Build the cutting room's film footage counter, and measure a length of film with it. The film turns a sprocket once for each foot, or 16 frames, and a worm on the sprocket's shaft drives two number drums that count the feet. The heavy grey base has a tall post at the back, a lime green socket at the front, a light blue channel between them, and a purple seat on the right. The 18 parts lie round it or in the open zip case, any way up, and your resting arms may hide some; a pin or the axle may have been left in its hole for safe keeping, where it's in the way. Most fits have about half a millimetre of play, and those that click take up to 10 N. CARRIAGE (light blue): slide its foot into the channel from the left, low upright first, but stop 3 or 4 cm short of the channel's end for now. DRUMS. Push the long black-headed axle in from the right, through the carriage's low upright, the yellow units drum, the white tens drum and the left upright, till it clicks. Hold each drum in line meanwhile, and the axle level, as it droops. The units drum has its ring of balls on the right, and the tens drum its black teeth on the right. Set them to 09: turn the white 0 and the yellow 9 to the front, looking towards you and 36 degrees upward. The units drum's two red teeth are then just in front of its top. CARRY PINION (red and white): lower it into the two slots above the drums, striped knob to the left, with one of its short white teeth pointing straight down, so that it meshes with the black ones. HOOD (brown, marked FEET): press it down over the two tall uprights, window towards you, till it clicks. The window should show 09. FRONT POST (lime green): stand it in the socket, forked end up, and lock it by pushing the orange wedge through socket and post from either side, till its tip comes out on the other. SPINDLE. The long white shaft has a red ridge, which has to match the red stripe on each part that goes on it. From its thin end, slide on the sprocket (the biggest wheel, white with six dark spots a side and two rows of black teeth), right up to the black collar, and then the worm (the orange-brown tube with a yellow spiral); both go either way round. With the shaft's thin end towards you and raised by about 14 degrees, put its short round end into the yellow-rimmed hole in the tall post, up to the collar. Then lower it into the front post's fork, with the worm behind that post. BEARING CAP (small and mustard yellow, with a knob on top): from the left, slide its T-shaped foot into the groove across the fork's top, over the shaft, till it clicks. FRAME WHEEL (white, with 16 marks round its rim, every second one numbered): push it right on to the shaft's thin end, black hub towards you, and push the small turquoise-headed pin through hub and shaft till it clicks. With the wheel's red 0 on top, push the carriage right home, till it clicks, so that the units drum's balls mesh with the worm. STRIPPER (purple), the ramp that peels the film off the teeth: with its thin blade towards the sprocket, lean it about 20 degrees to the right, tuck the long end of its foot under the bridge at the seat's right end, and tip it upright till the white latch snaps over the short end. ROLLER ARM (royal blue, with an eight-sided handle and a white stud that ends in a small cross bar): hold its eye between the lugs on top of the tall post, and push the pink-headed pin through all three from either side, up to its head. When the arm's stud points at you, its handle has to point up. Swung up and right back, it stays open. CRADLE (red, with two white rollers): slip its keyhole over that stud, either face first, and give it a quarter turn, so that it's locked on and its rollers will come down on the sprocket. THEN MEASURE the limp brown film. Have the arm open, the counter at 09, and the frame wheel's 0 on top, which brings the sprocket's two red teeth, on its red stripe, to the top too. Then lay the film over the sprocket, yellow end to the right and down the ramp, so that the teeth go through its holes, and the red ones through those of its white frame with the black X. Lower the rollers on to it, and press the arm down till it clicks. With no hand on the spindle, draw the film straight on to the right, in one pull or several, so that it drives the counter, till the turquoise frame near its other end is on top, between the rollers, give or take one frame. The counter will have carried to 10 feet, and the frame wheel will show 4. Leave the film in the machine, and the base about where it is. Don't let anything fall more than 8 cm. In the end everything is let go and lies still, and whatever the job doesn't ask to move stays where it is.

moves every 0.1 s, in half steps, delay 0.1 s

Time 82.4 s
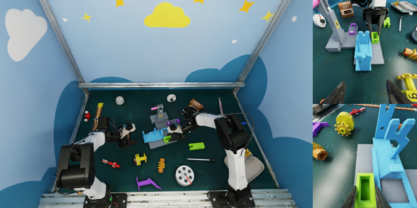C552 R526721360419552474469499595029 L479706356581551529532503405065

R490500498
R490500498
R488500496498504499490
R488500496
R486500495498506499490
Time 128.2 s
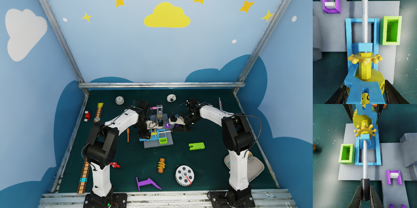C552 R534716371431571486484503599014 L496716365527596506516502401058

hold
R493500500
R480500501500502500490
R473500500
R468500500
R467500501
R472500502
R467500501
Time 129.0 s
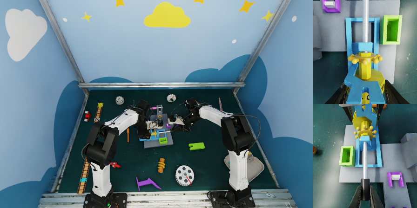C552 R533716370431571486486506599014 L496716365526596507515503401058

R463500501
R457500499506496502490
R457500499506496502490
R461500500506496502490 L503500502
R464500499 L504500501
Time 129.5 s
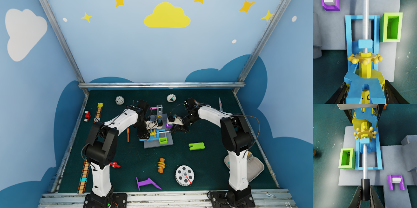C552 R530716370431571486485505599014 L495716365526596506515502401058

R474500499 L503500502
R484500501
R487500501
R487500501
R489500502
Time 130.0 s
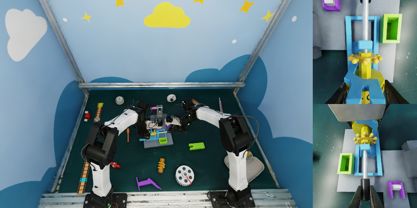C552 R528716370431571487485504599014 L495716365526596506516502401058

R489500502
R492500501
R494500501
hold
hold
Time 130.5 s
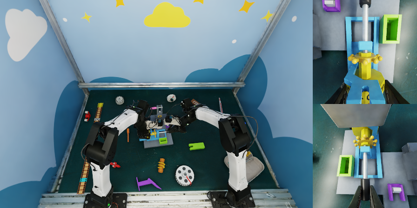C552 R527716369431571487484503599014 L495716365527596506516502401058

hold
hold
L500500500
L497502490496500502516
L494502484493502503516
L489484485493502503515
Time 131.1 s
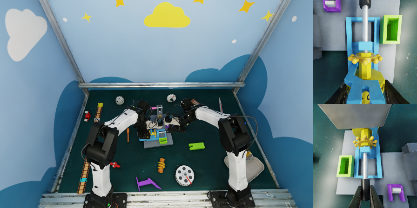C552 R527716369431571487484503599014 L496716365527596507516503401071

L482466480493502503500
L479450481493500503500
L482436485496498499500
R509502504 L480420493500494493506
R517502507 L480408501505490486506
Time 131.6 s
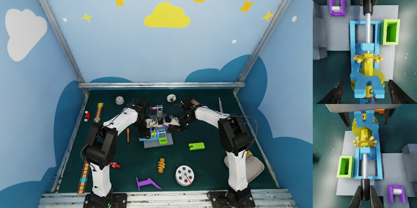C552 R527716369431571487484503599014 L495710366528596509517504401075

R515500506 L468410517505484482500
R515500503 L458418529508480479500
R513500502 L454430534507480480500
R513500502 L448444539508480481500
R512500501 L451448549511480481500
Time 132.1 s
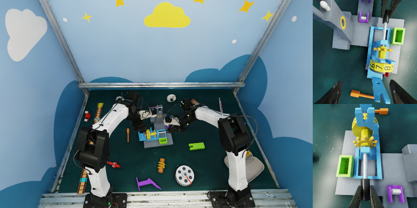C552 R527716370431571486483502598014 L488699374537591519530508405077

R512500501 L449450555513480478500
R512500501 L446456560515480479500
R507500500 L443466563512482479500
R504500501 L445474564512482479500
L462484547506488485500
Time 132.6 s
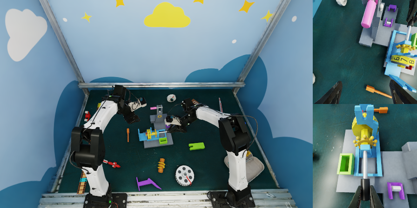C552 R528716370431571486484503599014 L477693388543583535545513412077

L462496544506488485500
L460498550507486483500
L446496562508482481500
L454496551506486485500
L454496551508486486500
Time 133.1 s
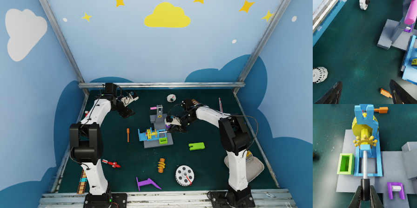C552 R528716370431571486484503599014 L467694399546577544556513418077

L456498552509486484500
L446502562511482481500
L455502549508486486500
L454504551508486486500
L454504555510486485500
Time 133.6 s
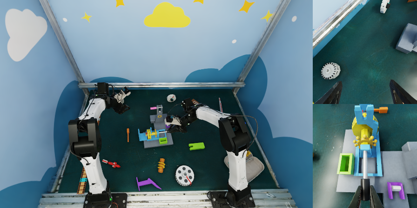C552 R528716370431571486484503599014 L459697408547571553565513425077

L445508564513482482500
L452508547508486486500
L452512547508486486500
L453512553510486485500
L450516553510484485500
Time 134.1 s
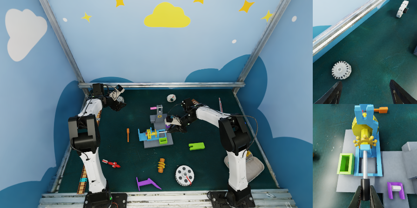C552 R528716370431571486484503599014 L451700418547564561573511433077

L443532553509482484500
L442538552509482484500
L452534547509484484500
L458528542509486487500
L467520533510488490500
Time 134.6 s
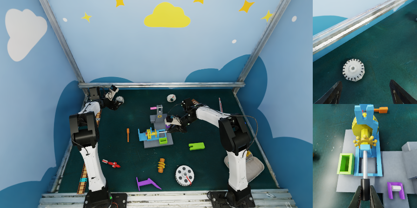C552 R528716370431571486484503599014 L442710427545557569581506442077

L472516529510490490500
L476518524509490491500
L475524519506490492500
L480520511503492495500
L482524505501494496500
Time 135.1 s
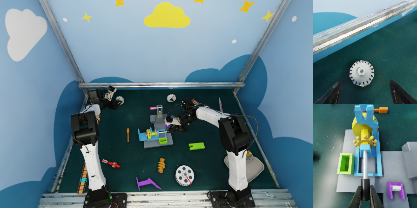C552 R528716370431571486484503599014 L439713432543551574585506447077

L483528500499494494500
L485536497496496495500
L486542492493496495500
L488542489492496497500
L489538488492496497500
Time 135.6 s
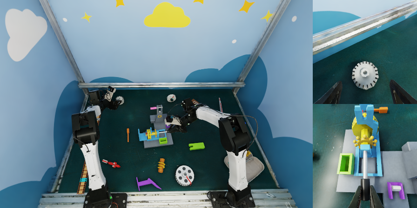C552 R528716370431571486484503599014 L438715433543549576586505449077

L489538488492496497500
L488532489494498498500
L488530489494498498500
L488526489494498498500
L488524489493498500500
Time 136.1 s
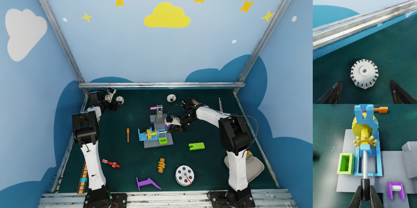C552 R528716370431571486484503599014 L438717433543548576586504449077

L488524489493498500500
L488524489493498500500
L490524490493498500500
L494522491493500500500
L500514493
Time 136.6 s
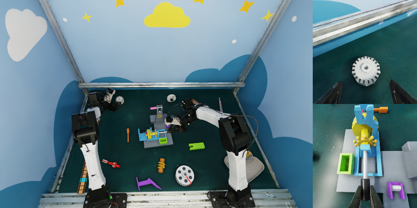C552 R528716370431571486484503599014 L437719432542550576587503451077

L503506495
hold
hold
hold
L502496501
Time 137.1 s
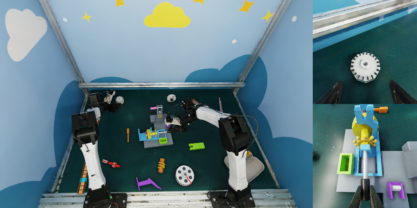C552 R528716370431571486484503599014 L437720431542551575587501450077

L500496503
L500496503
L500494503
L500494503
L500494503
L510504517
L518512527
L519516533
L521518529
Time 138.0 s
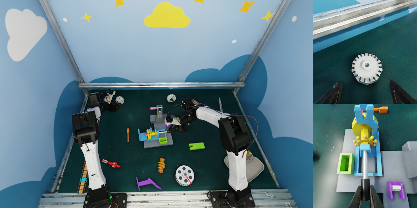C552 R528716370431571486484503599014 L437722433542551575586502450077

L522514528
L515508528
L512506525
L508506520
L507508517
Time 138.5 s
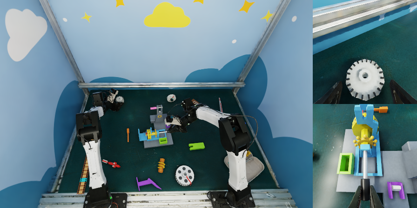C552 R528716370431571486484503599014 L440724437543551575586503448077

L509508519
L512508521500496500500
L509508519
L508506513
L505502511
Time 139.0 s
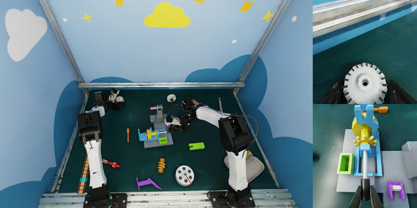C552 R528716370431571486484503599014 L441726439544551574586503448077

L502498511
L503498510
L503498510
L503500507
L502502504
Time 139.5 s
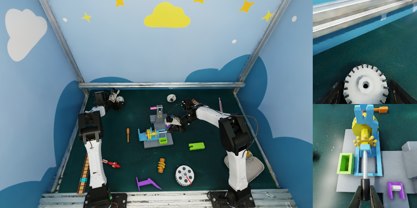C552 R528716370431571486484503599014 L442726439542551575586502449077

hold
hold
hold
hold
hold
L499498502503500500460
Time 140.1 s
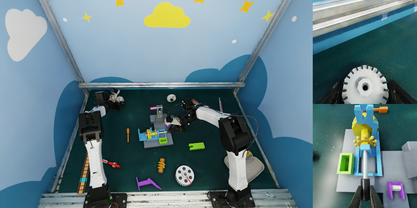C552 R528716370431571486484503599014 L442726440542551575587502450077

L499498502503500500460
L499498502503500500460
L500498500500500500460
L500498500500500500460
L500498500500500500460
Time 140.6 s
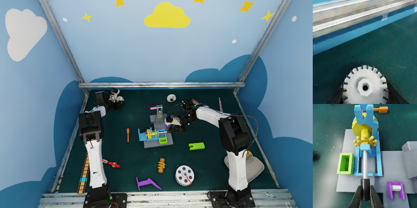C552 R528716370431571486484503599014 L442726440542551575587502450058

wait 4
L499480494497500500490
L499460492493500503490
L498454489491500506490
L498448486489500509490
L498444486488500514490
L498440486488502516490
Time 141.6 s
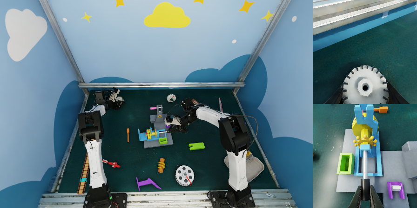C552 R528716370431571486484503599014 L441726438540556572587500451058

L502438484491502520490
L502436480489502522490
L504436473488502524490
L502436472487504525490
L500436466485504528490
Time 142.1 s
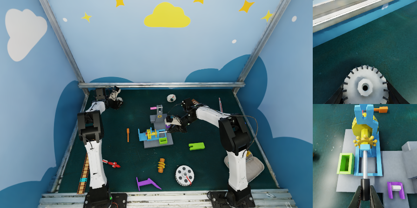C552 R528716370431571486484503599014 L441723434534568565587504451058

L499438460484504530490
L499440450481502531490
L500442444480502532490
L499444438476502534490
L497446434475502536490
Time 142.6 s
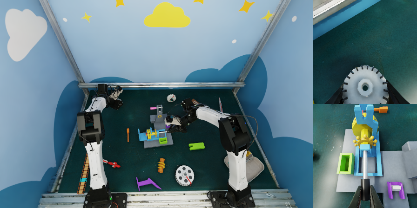C552 R528716370431571486484503599014 L441719427522581555585511449058

L497446427474502538490
L495448421472502539490
L494448415470502540490
L493452412468502541490
L494456408466502542490
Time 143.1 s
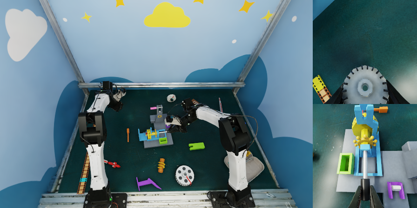C552 R528716370431571486484503599014 L442716415504592539582519446058

L494456405466500542490
L492454404466500545490
L490452403466500545490
L490454403466500545490
L489458401464498543490
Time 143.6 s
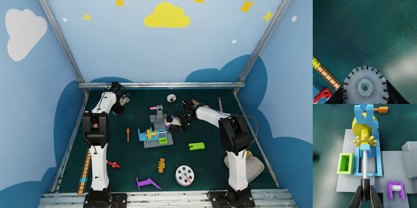C552 R528716370431571486484503599014 L444715401482597519575526439058

L488462403464498543490
L488464406464496543490
L488468413466498542490
L488476416466498542490
L485488424464498541490
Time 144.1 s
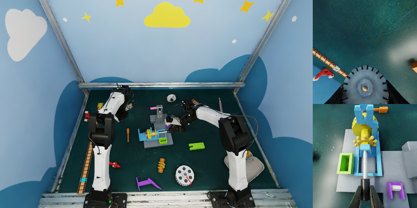C552 R528716370431571486484503599014 L446713389462592503568531433058

L483502430462498540490
L485514448469498534490
L488514462474498526490
L490508473481500521490
L488498479486500517490
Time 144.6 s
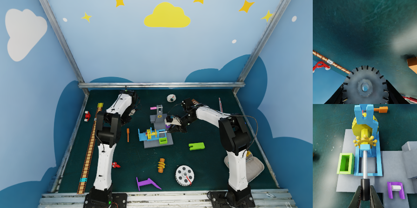C552 R528716370431571486484503599014 L447718385449586492564531430058

L487496474485500514490
L486496471485502514490
L486500468484502513490
L487504466482502512490
L485508465482502512490
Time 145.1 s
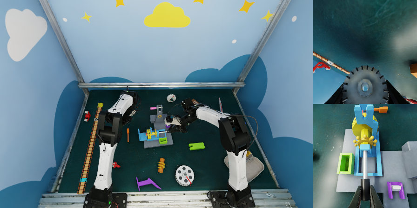C552 R528716370431571486484503599014 L447719385448585492563533430058

L485506465482502512490
L487502466483502510490
L487498469486502510490
L487498469486502510490
L487498469486502510490
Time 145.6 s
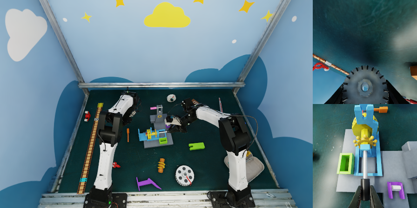C552 R528716370431571486484503599014 L446720384447584490563532429058

L488494472486502510490
L488494475487500508490
L492492480490500508490
L494496484492500504490
L497498490
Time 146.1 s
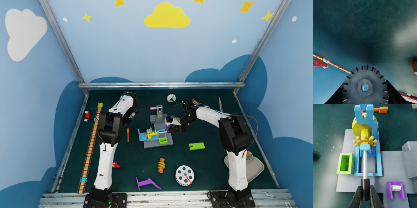C552 R528716370431571486484503599014 L445719381444582487562531428058

L499500494
hold
hold
hold
hold
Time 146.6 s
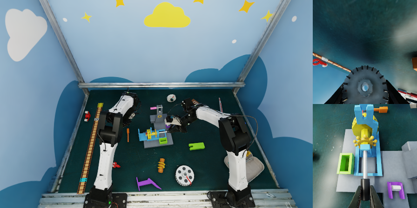C552 R528716370431571486484503599014 L445719380443581486561530427058

L500508503
L501514506
L501516506503500500490
L502518504
L502516504503500500490
L501510508
L502506511506500499490
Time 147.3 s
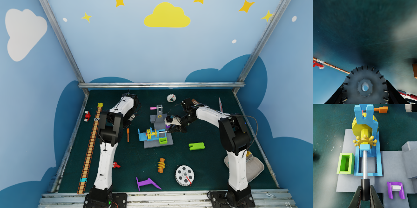C552 R528716370431571486484503599014 L445722379443581484561529426058

L502504511506500499490
L502504511
L502504511
L503504510
L503502510
L503500507
L502500504
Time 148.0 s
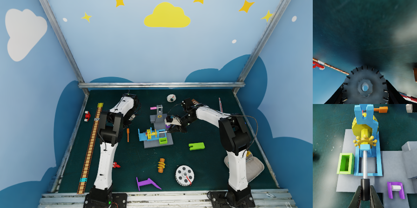C552 R528716370431571486484503599014 L445723380443581485562530427058

hold
hold
hold
hold
L497498493497498500514
L498496486494498501510
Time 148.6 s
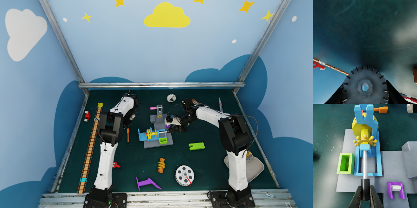C552 R528716370431571486484503599014 L445723381443581486562530427058

L505482489494498501509
L514470490494498501500
L522460496
L526456498
L527464507500502497500
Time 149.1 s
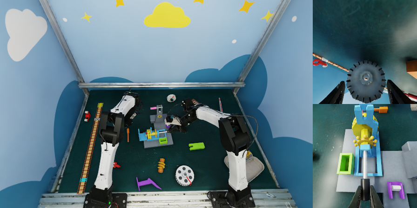C552 R528716370431571486484503599014 L448718382443581487561532428068

L525474510502502494500
L518484505
L509492501501502491500
L503496495501502488500
L505498493503502485500
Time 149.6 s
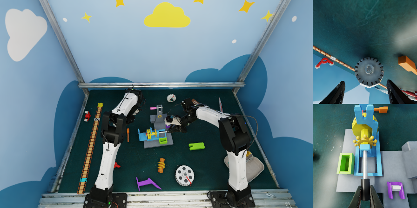C552 R528716370431571486484503599014 L451716384443582490560533427068

L506488499509504484500
L507474507515506482500
L506466512519506479500
L505468511519506479500
L502472511518506478500
